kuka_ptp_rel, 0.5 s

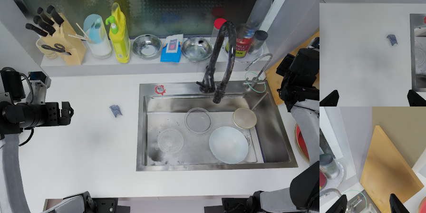R joints -10 92 77 -8 24 9, 471 -466 294, 76 -55 -35, -59 -81 0, 59. L joints 14 75 98 -85 7 11, 268 357 312, 49 0 -87, 2 -100 1, 95. Camera 0 21 861, 46 2 -89, 0 -100 -2

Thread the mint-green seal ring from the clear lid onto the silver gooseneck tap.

R: PTP_REL {A1 -0.19, A2 -0.16, A3 0.42, A4 -0.38, A5 -0.21, A6 -0.34}
R: GRIP(60.4)
